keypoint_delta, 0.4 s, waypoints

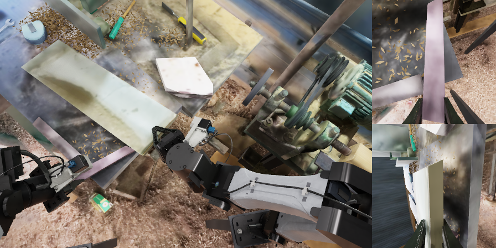R -16 637 213, -54 45 71, 31 89 -34, 21. L -215 686 105, 46 81 38, 54 8 -84, 27. Camera 729, 8 93 35, 100 -9 0

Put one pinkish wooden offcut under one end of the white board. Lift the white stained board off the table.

R500500500502505498498496502 L580510521489499523478507500
